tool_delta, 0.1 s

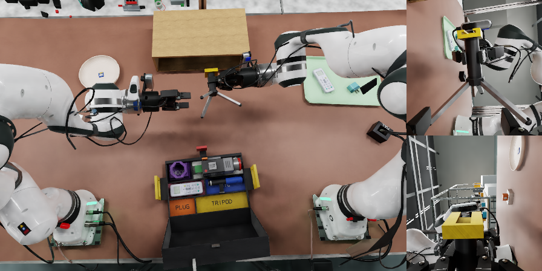R 27 803 491, -99 0 -15, 0 100 0, 27. L -51 806 416, 99 12 9, 13 -99 -10, 90. Camera 1048, 0 94 33, 100 0 0

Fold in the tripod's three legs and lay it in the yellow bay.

R500500500500500500473 L513503511492500492499
